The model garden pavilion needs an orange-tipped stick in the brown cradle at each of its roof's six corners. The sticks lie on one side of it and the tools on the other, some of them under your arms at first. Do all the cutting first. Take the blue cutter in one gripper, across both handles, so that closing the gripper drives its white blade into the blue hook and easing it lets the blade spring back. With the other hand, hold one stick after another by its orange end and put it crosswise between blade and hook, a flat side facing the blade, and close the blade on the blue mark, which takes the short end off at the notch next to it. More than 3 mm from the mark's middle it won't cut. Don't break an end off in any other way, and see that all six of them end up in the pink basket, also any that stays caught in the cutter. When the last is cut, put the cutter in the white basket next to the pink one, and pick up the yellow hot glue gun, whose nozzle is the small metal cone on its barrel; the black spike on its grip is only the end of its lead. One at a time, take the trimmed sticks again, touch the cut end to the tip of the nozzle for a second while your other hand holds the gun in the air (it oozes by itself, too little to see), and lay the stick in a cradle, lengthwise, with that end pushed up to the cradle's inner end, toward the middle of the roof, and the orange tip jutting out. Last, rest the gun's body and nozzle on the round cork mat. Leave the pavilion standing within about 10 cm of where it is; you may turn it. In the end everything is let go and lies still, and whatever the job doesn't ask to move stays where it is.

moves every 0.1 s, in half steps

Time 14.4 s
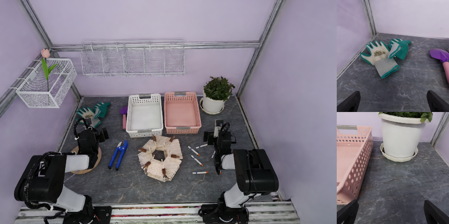C550 R563701386505535593600496496093 L397693386472534590596504529093

R500484497492500500500 L500484494492502497500
R500468494484500501500 L502466487483506497500
R499438484473498501492 L516452468472510494492
R496422479463498503492 L529442452463512491492
R496458473463498503495 L526476455465510493495
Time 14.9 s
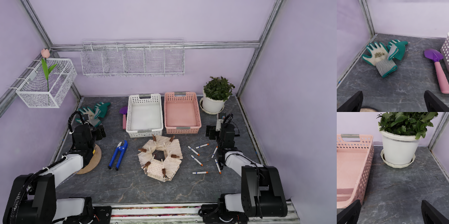C550 R563687386505539592600496496086 L398682382476541588597504525086

R488500445450496504494 L533510437453510493493
R482534419439496504494 L543532424445512493494
R481526423446496502500 L542522431451510493500
R474496422455496502494 L542496428458510491494
R472490415453498504494 L542492423455508491494
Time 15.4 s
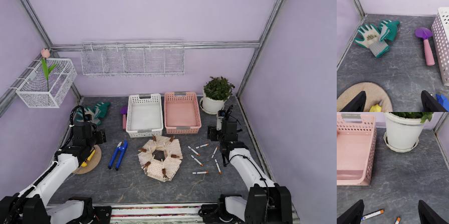C550 R560686376502562578600497500076 L406683372485563576599505516076

R477496422459498504500 L536496428459508493500
R481492415458500503494 L539494423459508493494
R482494408455502502494 L539496417456508493494
R482492416459502501500 L536494425460508494500
R486488421463502500494 L532488430465506493494
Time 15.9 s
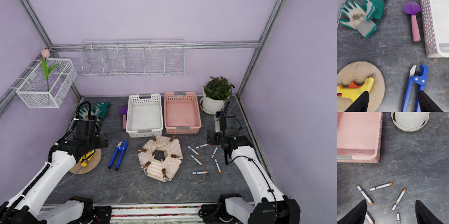C550 R556683363499578563600500502068 L415681361493579561600503508068

R491492425466502500494 L526492432466504494494
R491492431469502500500 L523492435469504494500
R493488439475502500500 L520492444473504496500
R495488452480502500500 L513496456477502497500
R497488458483502500500 L512496463480500497500
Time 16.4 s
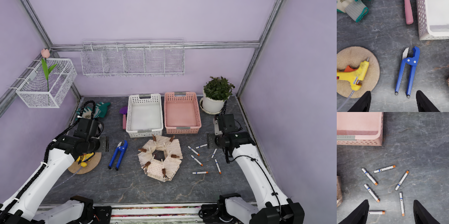C550 R554682354498587550600501502064 L419680352497587549600501504064

R496488465486502500500 L510494468484500498500
R496488467487502498500 L510492470484500498500
R496488470489500500500 L510492473487502498500
R497488472489500500500 L509490475487502498500
R496488473489500500500 L509492475487502498500
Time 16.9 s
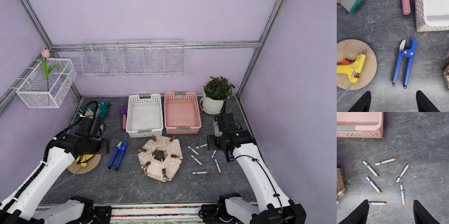C550 R553681350498590544600501502064 L421679349499590543600500502064

R496488479492500500500 L506492480490500499500
R496492482493500499500 L503492486492500500500
R497494486 L501494490
R497494489 L500492492
R500494492 L501492493
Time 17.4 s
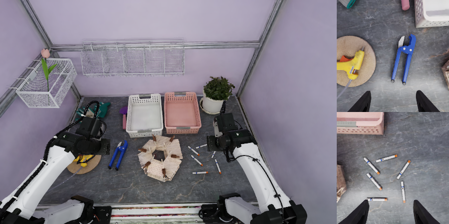C550 R552680348498591542600501503064 L422679347499592540600500502064

R500492492 L501490493
R500494494 L500492494
R501498496 L499498496
hold
hold
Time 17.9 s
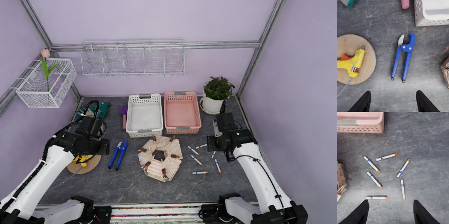C550 R552680347498591541600501502064 L422678346499592539600500502064

hold
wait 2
R500504506501494501500 L504516504507502499500
R500508508503488503500 L508534506514506497500
R500516514503474503495 L514562509524512499500
R497526520504462504495 L518574513531518497500
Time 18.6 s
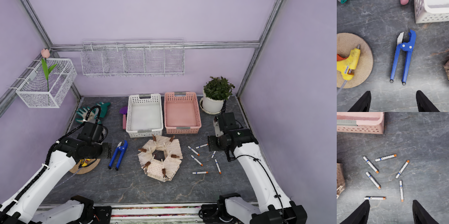C550 R554680348497591542600500506060 L423686345501591542600499499064

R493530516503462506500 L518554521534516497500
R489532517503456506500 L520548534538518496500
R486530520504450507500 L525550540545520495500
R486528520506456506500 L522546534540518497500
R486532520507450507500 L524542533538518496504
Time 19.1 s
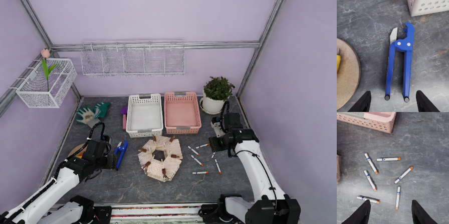C550 R554685351487591540596502527059 L426702345507584554599499489064

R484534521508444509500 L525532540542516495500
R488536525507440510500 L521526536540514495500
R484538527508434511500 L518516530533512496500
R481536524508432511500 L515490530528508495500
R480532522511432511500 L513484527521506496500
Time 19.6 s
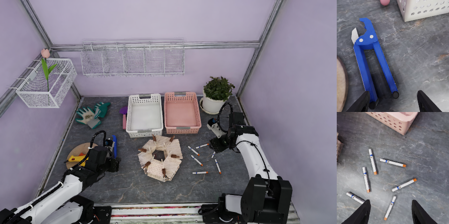C550 R555693355473590533583505555059 L428708348512575565598499483067

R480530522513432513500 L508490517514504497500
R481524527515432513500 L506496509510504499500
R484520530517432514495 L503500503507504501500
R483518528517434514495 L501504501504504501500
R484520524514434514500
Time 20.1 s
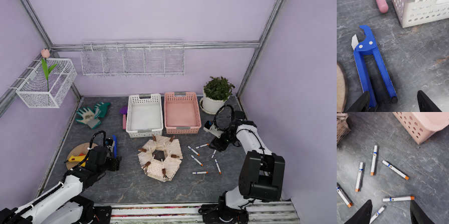C550 R555700361459589523558506581055 L429707349514573567598499481067

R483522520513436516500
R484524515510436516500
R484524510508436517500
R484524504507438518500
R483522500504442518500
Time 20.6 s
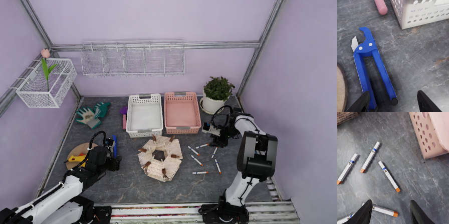C550 R555706368451587511525502597055 L429707350514572568598500480067

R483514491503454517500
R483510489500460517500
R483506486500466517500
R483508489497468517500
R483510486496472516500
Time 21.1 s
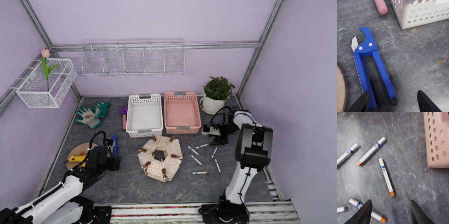C550 R555710370449586502503499600055 L429707350514572568598500480067

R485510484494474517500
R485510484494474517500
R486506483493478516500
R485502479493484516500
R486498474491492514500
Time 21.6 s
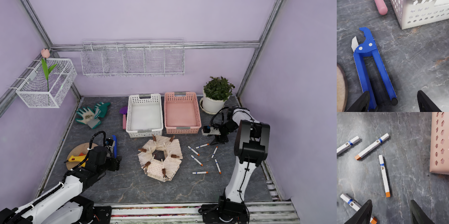C550 R556712372447585497490498600055 L429707350514572568598500480067

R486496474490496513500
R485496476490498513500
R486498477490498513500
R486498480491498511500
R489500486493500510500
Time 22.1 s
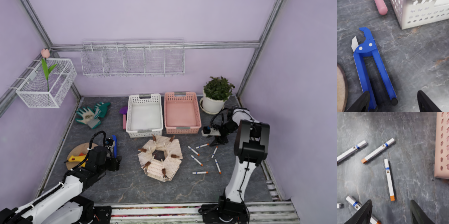C550 R554712370445583493488500599055 L429707350514572568598500480067

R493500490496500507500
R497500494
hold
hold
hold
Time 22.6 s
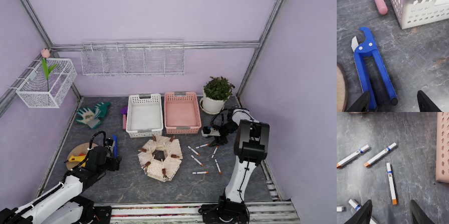C550 R553711369442581492488501599055 L429707350514572568598500480067

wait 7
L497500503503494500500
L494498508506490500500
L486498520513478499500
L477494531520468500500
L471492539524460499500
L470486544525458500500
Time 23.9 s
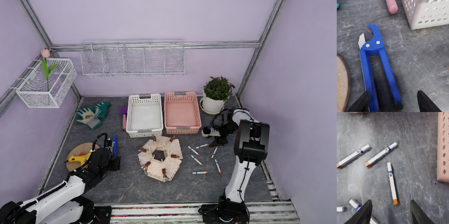C550 R553711368442581492488502599055 L426709351505569572600502492067

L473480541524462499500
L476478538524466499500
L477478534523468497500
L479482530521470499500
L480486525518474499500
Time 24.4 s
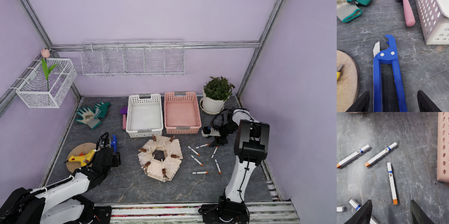C550 R553711368442581492488502599055 L423708356492562578600502509067

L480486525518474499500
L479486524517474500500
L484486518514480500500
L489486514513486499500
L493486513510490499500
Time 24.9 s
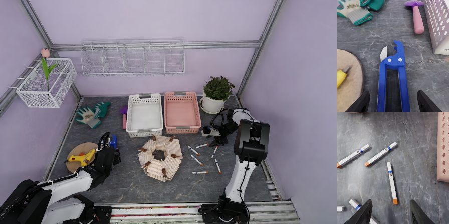C550 R553711369442581492488501599055 L421707359485558580598501519067

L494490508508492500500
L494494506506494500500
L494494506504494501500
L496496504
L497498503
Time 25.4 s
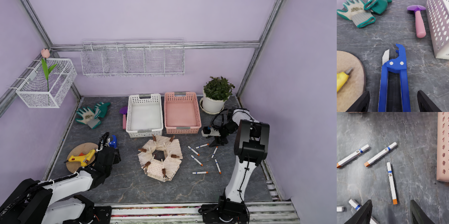C550 R553711369442581492488501599055 L420707359482556581598500521067

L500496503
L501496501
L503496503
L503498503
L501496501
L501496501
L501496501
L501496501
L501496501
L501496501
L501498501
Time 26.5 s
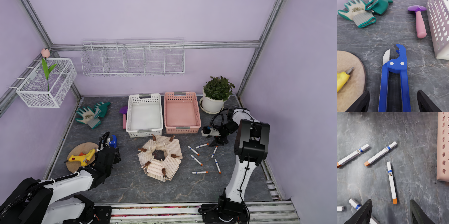C550 R553711369442581492488501599055 L420707360481556581598501522067

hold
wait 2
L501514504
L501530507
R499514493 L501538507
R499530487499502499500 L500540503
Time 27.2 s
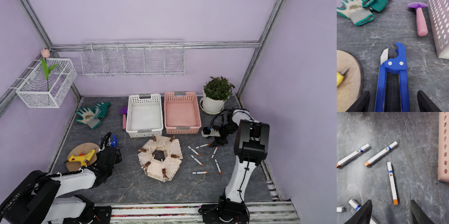C550 R553712368442581492488501599055 L420709361481556580598501522067

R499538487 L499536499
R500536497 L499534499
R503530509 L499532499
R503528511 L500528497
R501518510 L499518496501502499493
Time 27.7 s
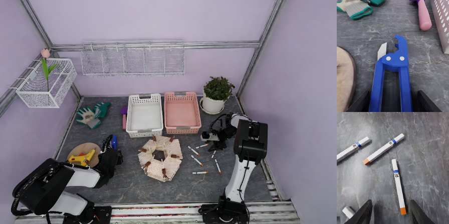C550 R553719366442581491488503599055 L421715361481556581597501522066

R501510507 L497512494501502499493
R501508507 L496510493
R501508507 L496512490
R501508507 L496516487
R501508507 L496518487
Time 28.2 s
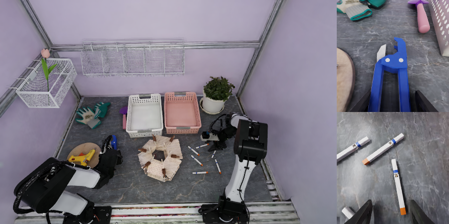C550 R553719366442581491488503599055 L421715362482555582598499522061

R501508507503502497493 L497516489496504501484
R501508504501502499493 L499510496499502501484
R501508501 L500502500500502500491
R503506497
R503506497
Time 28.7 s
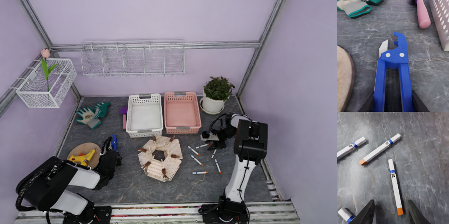C550 R553719367442581493489501599048 L421716361483555582598500521046

R504508499
R503506497500500497460
R503506497500500497460
R503506494499498496473
R504506499501498496493
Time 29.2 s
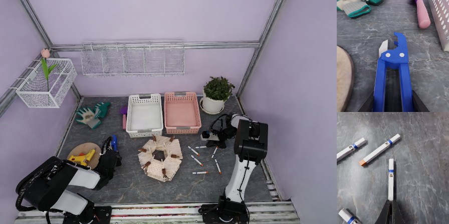C550 R552719367441580493491502600006 L421716361483555582598500520046

R506506500501498496495
R507506499501498496495
R506506500501498496495
R506486500501496496495 L499482499
R506464500501496496495 L499462499
R504444501500500494495 L500440500
R500424503497504494495 L504426507501500501500
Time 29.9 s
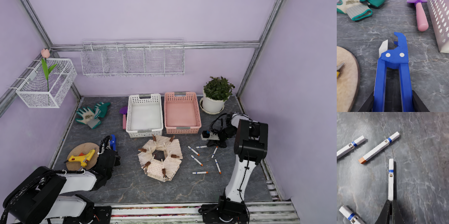C550 R554719367443582493491503600006 L420711360484555582598499520046

R489414506492520497495 L513420516501510513500
R476406507486532497495 L518422516501520524500
R466404508482542498495 L522420517500530534500
R460406511480546500495 L528412520501536538500
R470422507484536501495 L524428519503528528500
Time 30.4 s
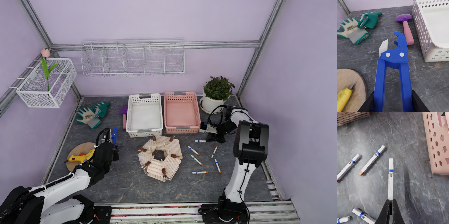C550 R551710370445583496511512599006 L424697363488553584599512507046

R472424505484538501495 L527422519505530528500
R469420508484540501495 L527418519505532531500
R472424505489532503495 L524426519507526524500
R469416508490534504495 L530412524510530524500
R469414508487540504495 L532410527511532528500
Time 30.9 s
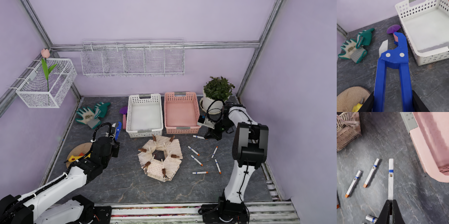C550 R548704372446584499533523591006 L428688365494552585595529489046

R463410511486546506495 L539404531510538533500
R459404515486548506495 L545400537514540534500
R459406518484550507495 L551412540512542535500
R462412521484552510495 L555428541511542537500
R463422522483552511495 L560442544510544538500
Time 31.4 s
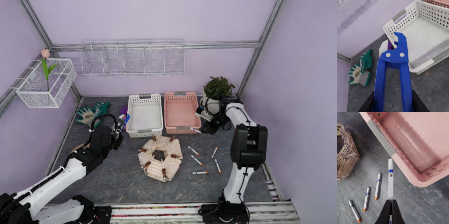C550 R542697376446584504559534574006 L436676371505550587581549468046

R463426522484552513495 L566444547511544537500
R462430532487552513495 L573448551512544535500
R462436541489552514495 L579452552514544534500
R461444549490552515495 L583462556515544533500
R463454553489552517495 L591466559517546531500
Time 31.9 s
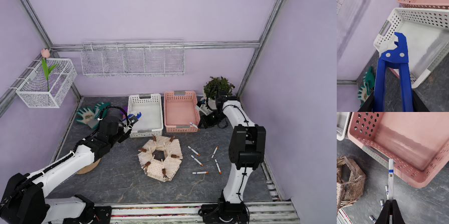C550 R538692382446584511578544545006 L446676379514554583556565449046

R463464556487550518495 L596468563518546530500
R463474559486550520495 L599464566521546527500
R469472545493534518495 L576456549522534517500
R467470544494534520495 L576456549522534517500
R463468545494536520495 L580458553521536519500
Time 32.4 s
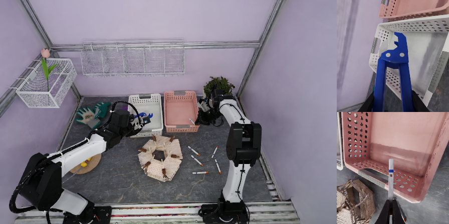C550 R535694389446583515584552515006 L458679387522556580529574440046

R463466539498528518495 L570458549518530513500
R459474535498528518495 L576466549517532517500
R457478531497530520495 L580472547517536520500
R463480525498522518495 L572470542514530514500
R464488521500516517495 L575478542513534518500
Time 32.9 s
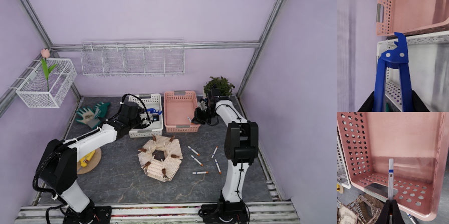C550 R531696393445581521582557494006 L469679396529556577508579439046

R467494527503512514495 L577484542511536523500
R470492521504506513495 L569480536511530517500
R473494524504500510495 L575488536510532518500
R476494527508498509495 L578492536508536523500
R477486522508496509495 L568486534508530517500
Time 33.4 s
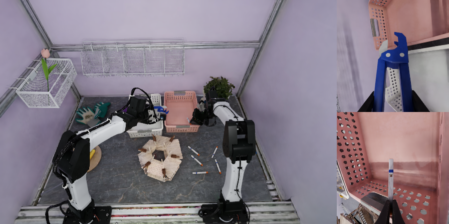C550 R529701396445581521580559487006 L479680404534559573485580442046

R479474521513494507495 L573492534508532520500
R479464515513494507495 L576498535507536524500
R479462515513494507495 L569494530507530518500
R480462514513494507495 L572500530507532521500
R480462514513492507495 L573504529504536527500
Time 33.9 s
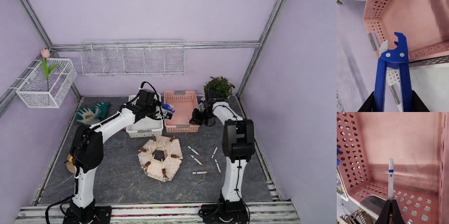C550 R528701397444580522579559487006 L488682412537563568464577448046

R482464513511494506495 L566498527506530520500
R489472508510494504495 L565502523504530518500
R494484503506496503495 L558510513501530521500
R499490499 L562506520503528520500
R500490500 L554518512501524516500
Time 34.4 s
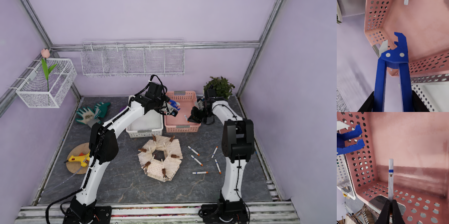C550 R526699398441578523578562491006 L498682420540565565447574458046

R503492500 L540528497497520514500
R503492500 L533532493496516510500
R503492500 L531524495499514507500
R503492500 L528516495500510503500
R503492500 L527512493501508499500
